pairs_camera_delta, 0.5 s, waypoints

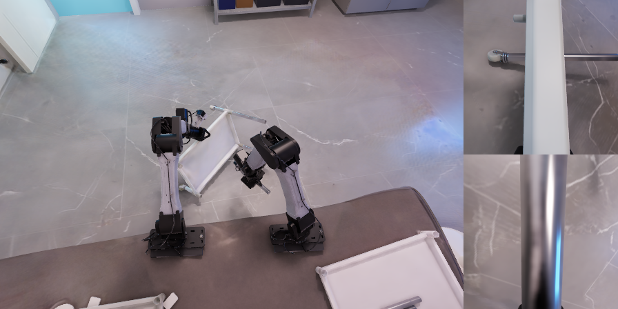R 112 127 1138, 18 30 94, 69 -71 10, 18. L -132 -107 1211, 58 3 81, 77 31 -56, 24. Camera 1266, 0 -54 -84

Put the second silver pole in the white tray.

R: position x=+135 y=-74 z=-74 rotation rx=+0.4 ry=-6.2 rz=+13.8 grip=-18 | L: position x=+0 y=-13 z=-20 grip=-24
